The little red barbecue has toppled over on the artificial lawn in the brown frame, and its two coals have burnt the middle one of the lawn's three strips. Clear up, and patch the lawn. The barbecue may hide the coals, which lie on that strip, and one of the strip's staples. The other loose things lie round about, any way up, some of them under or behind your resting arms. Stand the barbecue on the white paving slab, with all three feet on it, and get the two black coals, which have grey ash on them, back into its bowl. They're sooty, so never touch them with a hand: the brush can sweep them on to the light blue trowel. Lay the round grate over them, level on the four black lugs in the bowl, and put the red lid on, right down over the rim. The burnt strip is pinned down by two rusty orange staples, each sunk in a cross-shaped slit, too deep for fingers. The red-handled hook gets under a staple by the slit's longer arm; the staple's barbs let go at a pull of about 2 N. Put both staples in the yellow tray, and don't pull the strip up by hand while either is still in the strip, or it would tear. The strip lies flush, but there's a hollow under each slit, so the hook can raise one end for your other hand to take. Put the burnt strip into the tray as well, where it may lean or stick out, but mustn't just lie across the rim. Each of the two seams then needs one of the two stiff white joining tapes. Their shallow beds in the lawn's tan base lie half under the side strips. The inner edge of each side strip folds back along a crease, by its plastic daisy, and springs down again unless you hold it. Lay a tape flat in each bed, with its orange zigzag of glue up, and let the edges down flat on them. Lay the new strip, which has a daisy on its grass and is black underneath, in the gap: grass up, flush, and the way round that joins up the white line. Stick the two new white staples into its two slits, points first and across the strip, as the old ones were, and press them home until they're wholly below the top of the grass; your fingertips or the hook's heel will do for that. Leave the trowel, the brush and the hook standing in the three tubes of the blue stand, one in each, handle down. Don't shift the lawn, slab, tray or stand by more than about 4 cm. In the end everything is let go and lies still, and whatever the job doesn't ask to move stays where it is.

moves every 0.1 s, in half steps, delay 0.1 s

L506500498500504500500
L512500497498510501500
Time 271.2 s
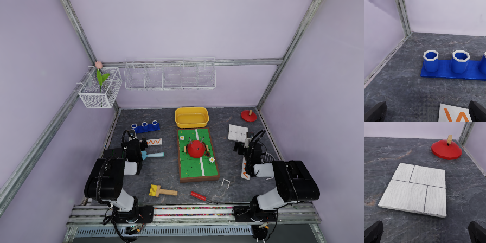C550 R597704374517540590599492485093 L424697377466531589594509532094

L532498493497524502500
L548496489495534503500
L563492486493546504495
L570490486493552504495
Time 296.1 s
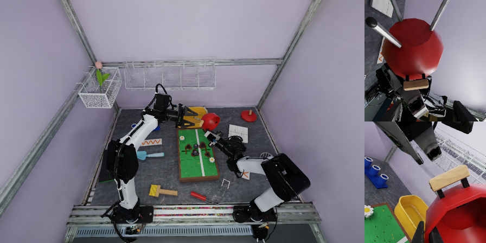C550 R528667372432491573562441551004 L516648371597523496523406524058

R528504505488502489497 L437576475460474534500
R539502507481502486497 L433594476455468540500
R544496509478500486497 L427604482452464543500
R543498510477500484497 L424608484448460545500
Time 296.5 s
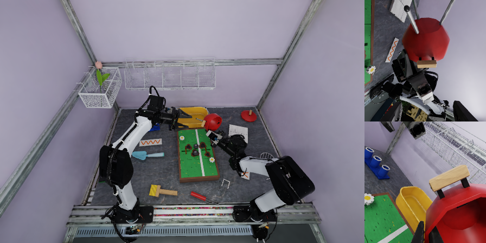C550 R533670373433500575560441554004 L508651369595532505529410533058

R538506510473498482497 L423612482447460546500
R538516506469496482497 L422610478447460546500
R538518503468496481497 L420610475447460546495
R540518502468496481497 L418610471447458546495
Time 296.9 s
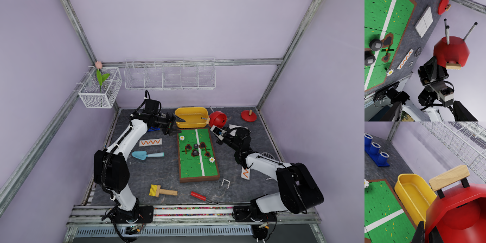C550 R541670377436515575557444560004 L499660369587547516534421550057

R540516499468496481497 L415610468447458546495
R541514496468496481497 L414608466447458546500
R543514495468496481497 L412608463447460546500
R542512494469494482497 L411608461445460547500
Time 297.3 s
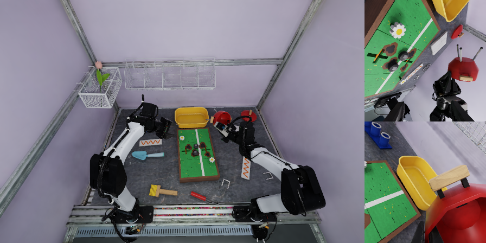C550 R548673380439532573554449567004 L490668368574562524535433566052

R543514495466494482497 L409610455445458547500
R543520495464494483497 L409610451445458547500
R544532494459496482497 L408610446444458545500
R545540489456496481497 L405604446444458545500
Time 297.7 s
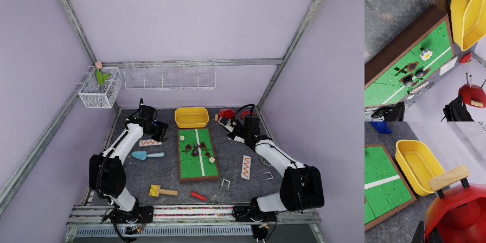C550 R556673383444547569550454573004 L481678368559576527530448580052

R547538487456496481497 L404602444444458545500
R550536488456496481497 L404604440442458546500
R553534488455496480497 L404608437440460548500
R554534487454498478497 L405612434438460547500
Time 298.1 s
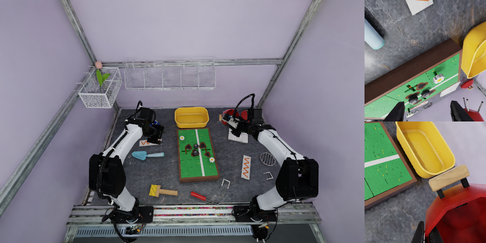C550 R565677386450563559547463580004 L472684368542586528520461590052

R558536485451498478497 L408612432438462544500
R560536481449498479497 L411608430439464542500
R562538477448500477497 L419598427442468539500
R562538475447500478497 L425588428445472537500
